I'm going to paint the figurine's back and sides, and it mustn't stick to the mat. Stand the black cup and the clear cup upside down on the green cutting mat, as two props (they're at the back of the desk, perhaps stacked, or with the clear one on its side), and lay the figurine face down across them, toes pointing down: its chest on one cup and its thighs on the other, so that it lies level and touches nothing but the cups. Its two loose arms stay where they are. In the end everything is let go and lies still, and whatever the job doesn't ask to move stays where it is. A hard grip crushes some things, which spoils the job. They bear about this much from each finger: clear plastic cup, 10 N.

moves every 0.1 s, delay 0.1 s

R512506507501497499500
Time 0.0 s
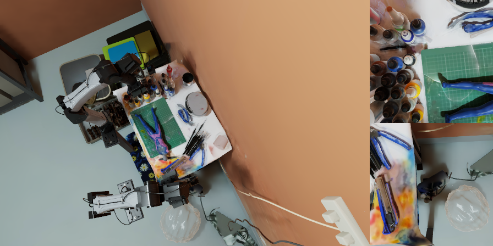C575 R497789261541589518537501407093 L453789378542589516534501406092

R524511514501495498500
R532516519502493499500
R532519524502490499500
R531519527503489498500
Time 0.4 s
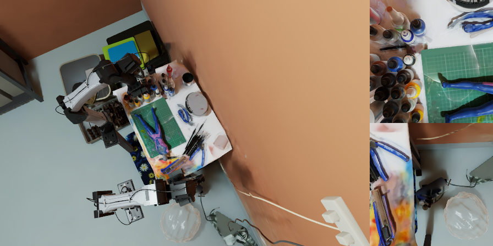C575 R507793264542588520540501408093 L453789378542589516534501406092

R528518528503488498500
R527520529503488499500
R527521530503488498500
R526522530503488498500
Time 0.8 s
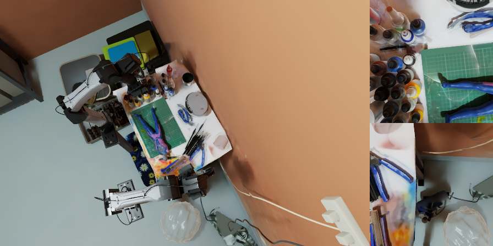C575 R518800271543587525548501413093 L453789378542589516534501406092

R523523531503488498500
R522524532504487498500
R521525532504487499500
R519527532504487499500
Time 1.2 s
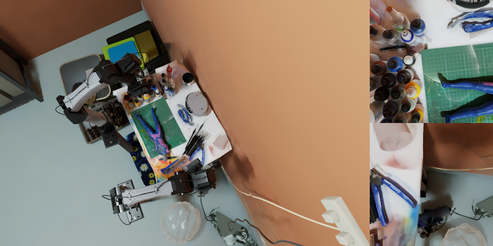C575 R528809280543584532558502418093 L453789378542589516534501406092

R518528533503487498500
R516528533503487498500
R515529534503487499500
R514531534504487499500
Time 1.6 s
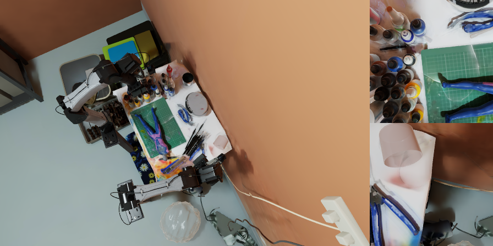C575 R534817287542583537565501424093 L453789378542589516534501406092

R512531534504487498500
R509533534503487498500
R507533534503487498500
R506532532503488499500
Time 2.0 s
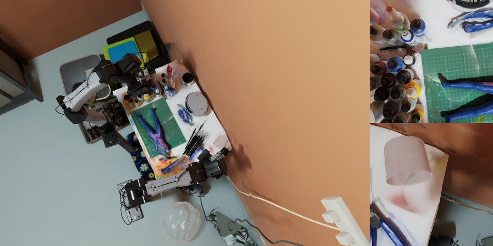C575 R541829297541580544573500431093 L453789378542589516534501406092

R502524524503490500500
R500520521503491500500
R500516521503491499500
R499516521503492499500
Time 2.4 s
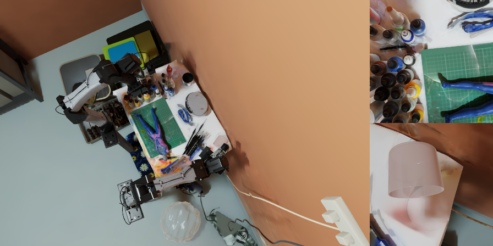C575 R542834301540579547576500435093 L453789378542589516534501406092

R498517519502492500500
R497515517502493500500
R498512515502494500500
R497511515502494500500
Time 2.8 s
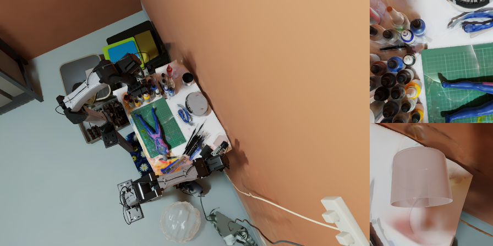C575 R543838304538578549579500438093 L453789378542589516534501406092

R498510514502494500500
R498511514502494500500
R498510514502494500500
R497508513502495500500
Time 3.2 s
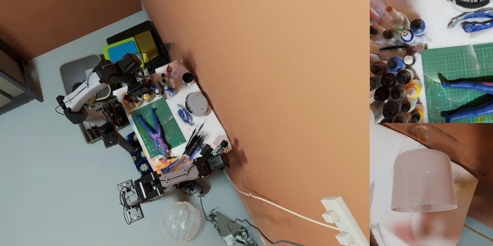C575 R543841306537578550580500440093 L453789378542589516534501406092

R497505511502495500500
R496503510502496500500
R496503509502496500500
R497503508502496500500
R497503509502496500500
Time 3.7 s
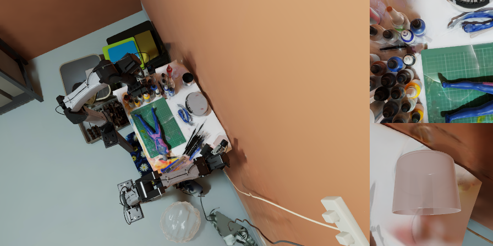C575 R543841307537577551581500441093 L453789378542589516534501406092

R497503507501497500500
R497503505
R499501502
hold
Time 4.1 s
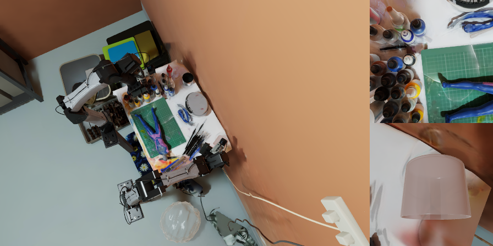C575 R542842309535577553582501443093 L453789378542589516534501406092

hold
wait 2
R507510508501500499493
R514520515502500499493
R514526518
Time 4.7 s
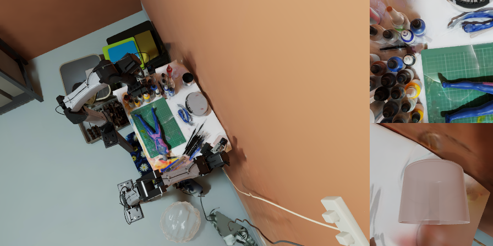C575 R544845311536576554583500444086 L453789378542589516534501406092

R513522519
R516508518503502498500
R518499516503502496500
R515496512502503497500
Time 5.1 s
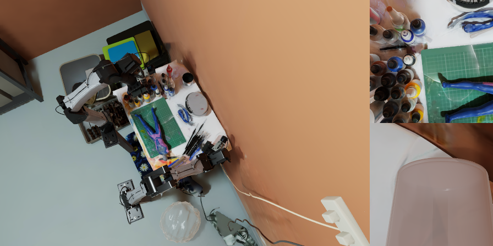C575 R547856316534577555584502445086 L453789378542589516534501406092

R513497510502502498500
R512497509501503498500
R513496508501503498500
R512496508501503498500
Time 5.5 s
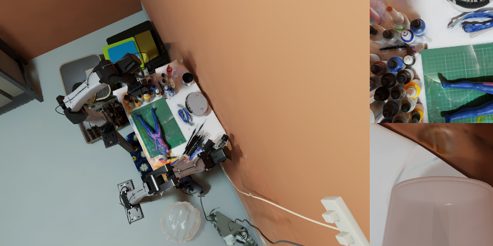C575 R548858318533577555584503445086 L453789378542589516534501406092

R513496507501503497500
R513496507501503497500
R513496506500503497500
R511494505500503498500
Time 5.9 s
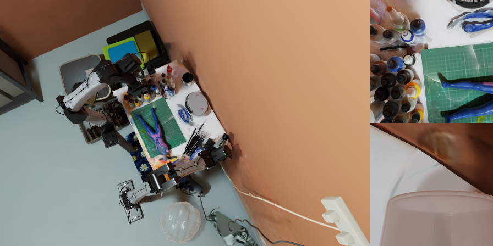C575 R549860320533576555584503446086 L453789378542590516534501406092

R511492503500503497500
R510490502500503497500
R510490501500503497500
R510490502500503497500
R510490502500503497500
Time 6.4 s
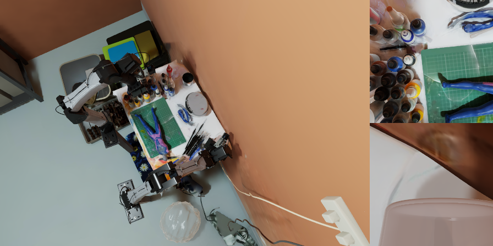C575 R549860320534576555584502445086 L453789378542590516534501406092

R508492501500502498500
R504496500
R502499500
hold
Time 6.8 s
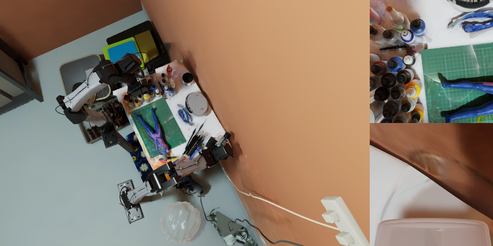C575 R551858321537575555583500444086 L453789378542590516534501406092

hold
hold
hold
hold
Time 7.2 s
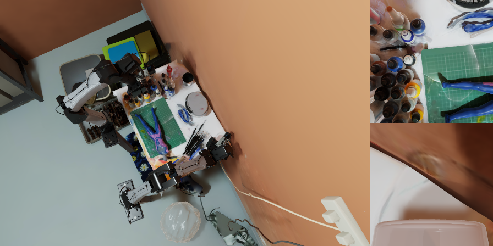C575 R552858321537575555583501444086 L453789378541590516534501406092

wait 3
R500500500501500500495
R500500500500500500495
R499500500500500500495
R500500500500500500495
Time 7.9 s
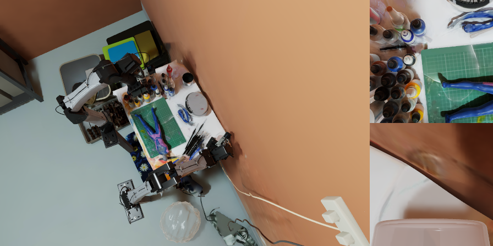C575 R551858321537575555583501444079 L453789378541590516534501406092

R500500500500500500495
R500500500500500500495
R500500500500500500495
R500500500500500500495
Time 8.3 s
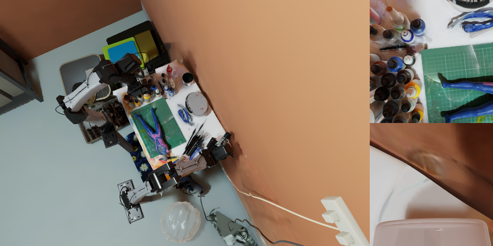C575 R551858321537575555583501444072 L453789378541590516534501406092

R499500500500500500495
R500500500500500500495
R499500500500500500495
hold
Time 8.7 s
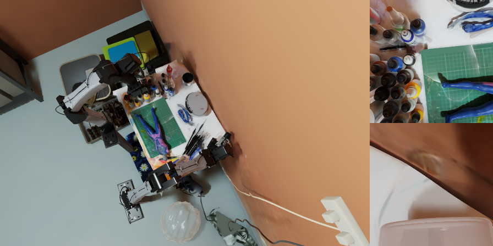C575 R551858321537575555583501444066 L453789378541590516534501406092

hold
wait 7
R493487496 L511503496496503499500
R487474493 L522506493493506498500
R487474494 L521505494493506498500
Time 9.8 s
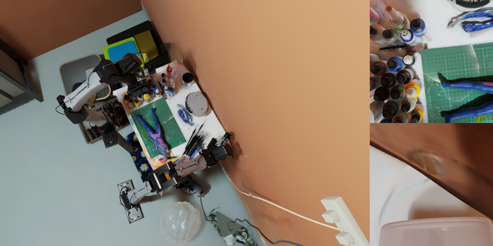C575 R549857320535577554583502444066 L455791378540591513533498406092

R487462495 L526502490492507495500
R487452495503500497500 L531499486491509493500
R488451502507497494500 L537499483489511492500
R492452510512495491500 L539500482487512492500
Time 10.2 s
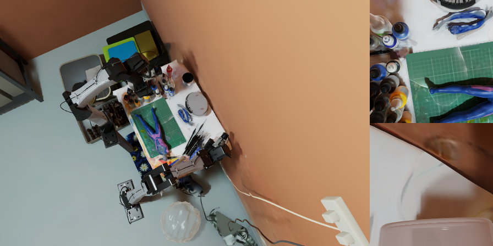C575 R546850319535576554583502444066 L462795376541591503528490405092

R492462519516491490500 L539498481487512491500
R488470524518487491500 L539496480487512490500
R484472526519485492500 L538496479487512490500
R482470526519484491500 L537496478487512491500
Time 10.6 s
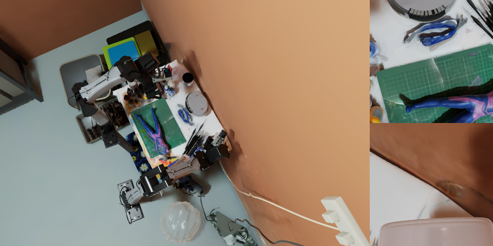C575 R546843326539559571588499453066 L474799372544589485519475405092

R479469524519483491500 L536497477487512491500
R476468522518482491500 L537497477487512490500
R472469519517481491500 L535497477486512490500
R470468516517480490500 L534496476486512491500
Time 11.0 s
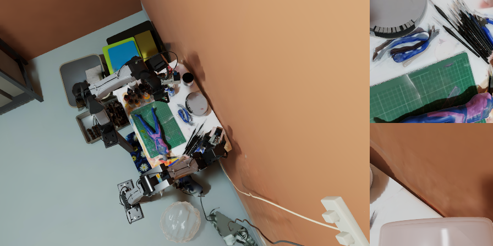C575 R543838332534543584593496464066 L482802368546585472510464407092

R467469513516480489500 L533496476485512491500
R465469511515480489500 L534495476485512490500
R462471509514479489500 L532496476485511490500
R460471507514479488500 L532496475485511490500
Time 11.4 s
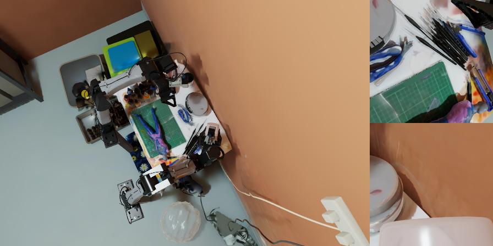C575 R534832337521522595597486482066 L492806362545577455501449414092

R459474503512480488500 L529495475486511490500
R461478500509481490500 L526494478487510491500
R466480499507484492500 L521492480488509491500
R472479498507487491500 L519490483490507491500
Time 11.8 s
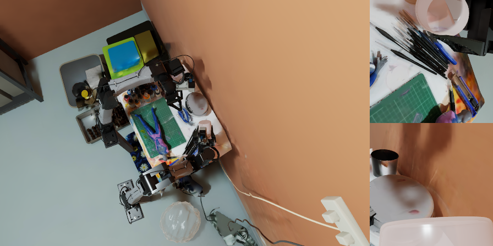C575 R525829338507511599597478496066 L498808357544570443493440420092

R476481497506489492500 L516489485492506492500
R479482497505490493500 L514489487493506493500
R482484497504492494500 L513490489494505493500
R483484497504493494500 L512491489494505493500
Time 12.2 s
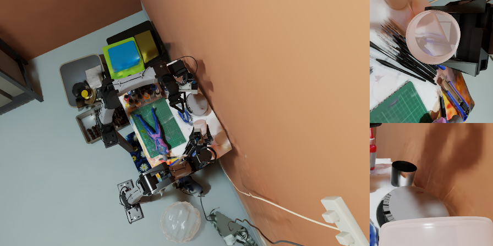C575 R520827338500506600596473502066 L501809355544566439491436424092

R484485497503493495500 L512492489494505493500
R484485497503493495500 L512493489494505494500
R487485497503495495500 L510493490495505494500
R490486498502496496500 L509491492496504494500
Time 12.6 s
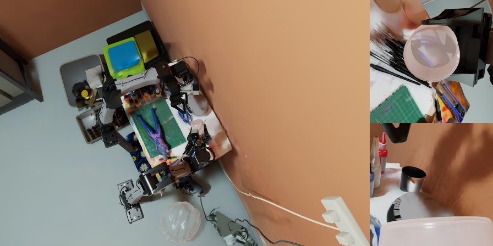C575 R517826338495504600595470506066 L502810354543563436489433427092

R492487498502497497500 L508488493497504494500
R494486498502498497500 L507488494498503494500
R495487498502498497500 L507489494498503494500
R495488498 L506490493498503495500
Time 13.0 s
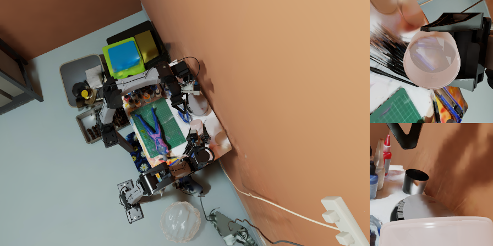C575 R516826338494504600595469507066 L503809353544562435487433427092

R496488498 L505491495498503495500
R497490499 L504494497499502497500
R499495499 L502498499
hold
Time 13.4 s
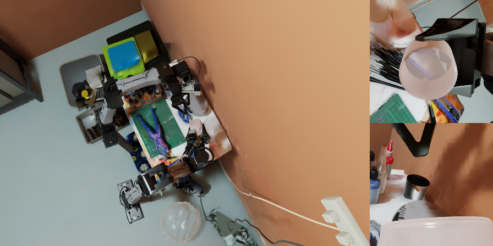C575 R515822337492502600594467508066 L504807352545559433483432428092

hold
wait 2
L506510490501499500495
L513519481502498499495
L508524477501497503500
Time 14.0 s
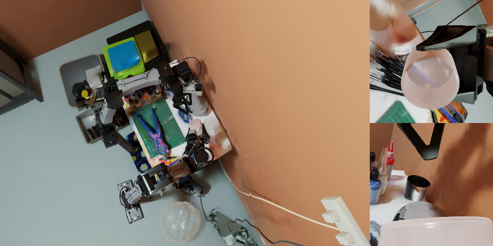C575 R515822337492502600594467508066 L509809350547558434477435427088

L503523477500496507500
L504516483501494505500
L502510489501494504500
L500510490501495505500
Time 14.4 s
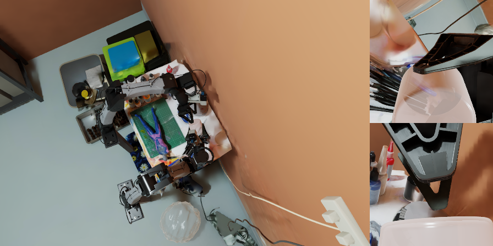C575 R515822337492502600594467508066 L513817341546559433480434428088

L501508492501495504500
L501510491502496503500
L498509494501496504500
L497509497501496504500
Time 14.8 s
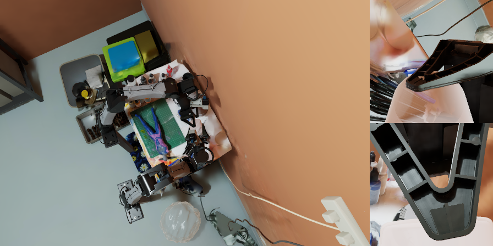C575 R515822337492502600594467508066 L515818338547559434480434427088

L499509498501496503500
L499510497501497504500
L498511496501497504500
L499512497501497504500
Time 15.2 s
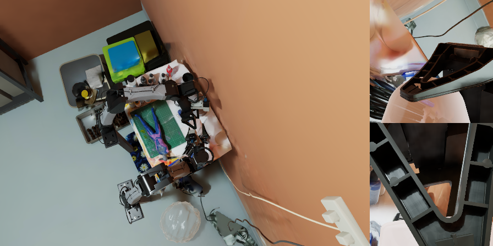C575 R515822337492502600594467508066 L516819336547558434479434427088

L499515498501497504500
L498515499501497505500
L497515500501497505500
L497515502501497505500
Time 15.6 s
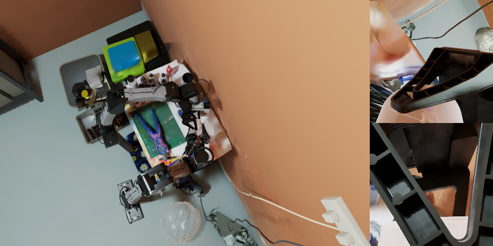C575 R515822337492502600594467508066 L517819335548558434479435427088

L496515503501497505500
L496515503501497506500
L496515503501497505500
L496514503501497505500
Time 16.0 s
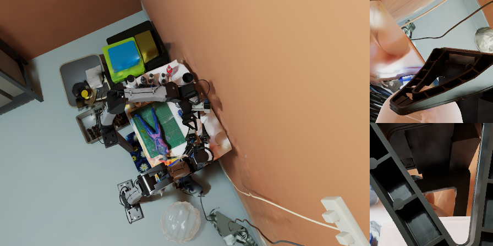C575 R515822337492502600594467508066 L517820335547559435480435427088

L497511503501497504500
L498506502501498503500
L499502501
hold
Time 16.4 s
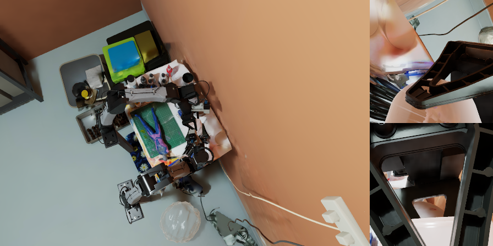C575 R515822337492502600594467508066 L516822336547561436484435426088

hold
L499500500500500500495
L499500500500500500495
L499500500500500500495
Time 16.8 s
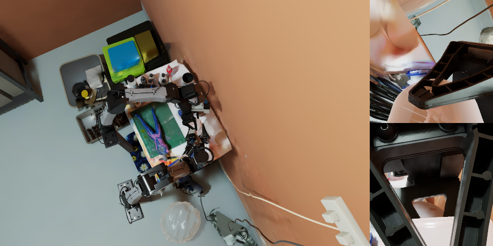C575 R515822337492502600594467508066 L516823336547561436484435426083

L500499500500500500495
L500499500500500500495
L500499500500500500495
L500499501500500500495
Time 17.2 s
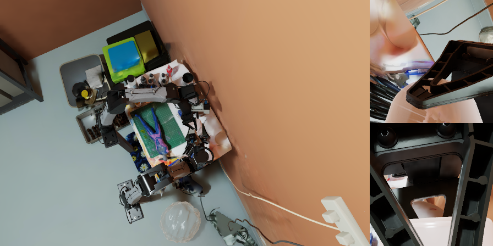C575 R515823337492502600594467508066 L516823335546561436484434426076

L500499502500500500495
L500500502501499500495
L501500503501499500495
L501501503501499500495
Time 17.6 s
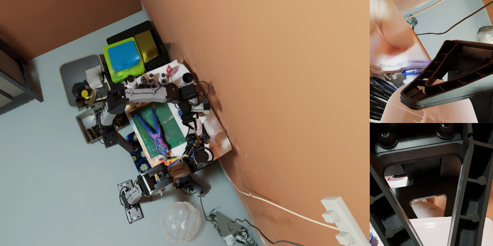C575 R515823337492502600594467508066 L516822334546560435483433427070

L501500503501499500495
L501501503501499500495
L501501502502499500495
L501501502502499500495
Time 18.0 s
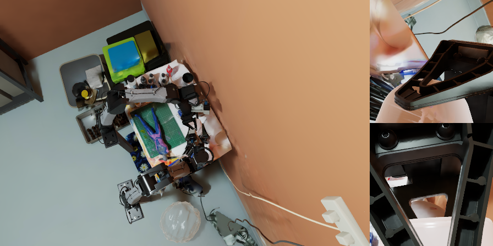C575 R515823337492503600594467508066 L516822334546560434483433427065

L501500503
L501501502
L501501503
L501501503
L501501502
L501501502
L501500502
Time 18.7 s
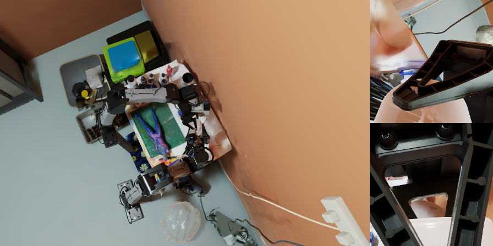C575 R515823337492503600594467508066 L516822334546560434483433427064

L500500502
R500498500 L500500502
R500498500 L500500502
L500500502
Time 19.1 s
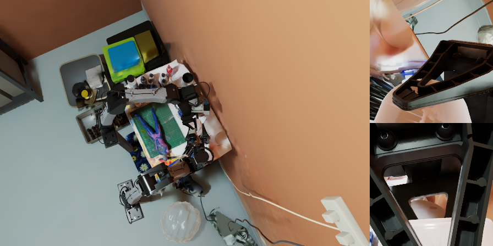C575 R515823337492503600594467508066 L516822334546561435483434427064

L500500502
L500500502
hold
L500500502
hold
R500498500500500500527
R500498500500500500527
R500498500500500500513 L499496496496502499500
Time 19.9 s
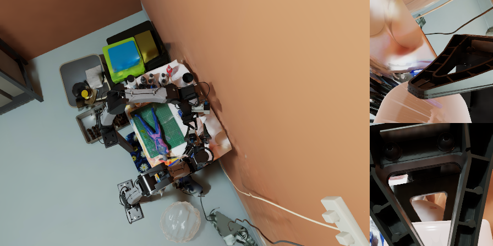C575 R515823337492503600594467508092 L517825337548566442488439422064

L498493489493504498500
L497492488493505498500
L497492488493505498500
L498493489493505498500
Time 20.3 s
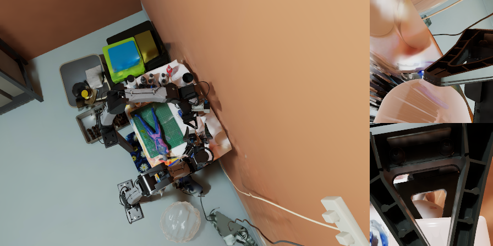C575 R515823337492503600594467508092 L516824337548565440487438423064

L498494491495504499500
R501498490 L492489502497503499500
R502498479 L487483513
R501499471 L484481522502500499500
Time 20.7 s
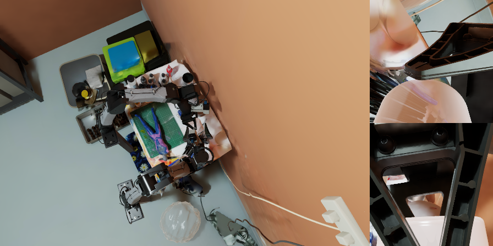C575 R515822335491502600594467509092 L513823337543562435488433427064

R501502466 L484478527506499497500
R503501472499502505500 L480488526513498499500
R502500479498502509500 L478498525519497500500
R497500491497500514500 L474509524523497503500
